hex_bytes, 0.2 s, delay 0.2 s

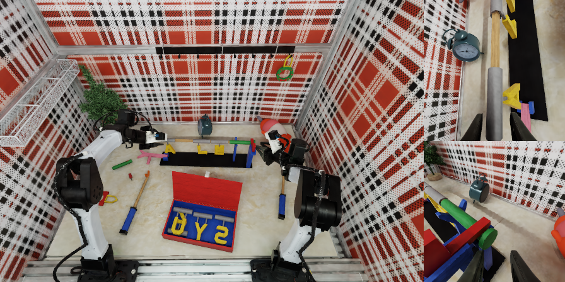R 222 733 592, -61 27 75, 78 1 63, 29. L -236 728 623, 64 65 41, -3 55 -84, 32. Camera 882, 0 76 65, 100 0 0

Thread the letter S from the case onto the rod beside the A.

7FC74977C841750778A7E87C8587647F887D810A20
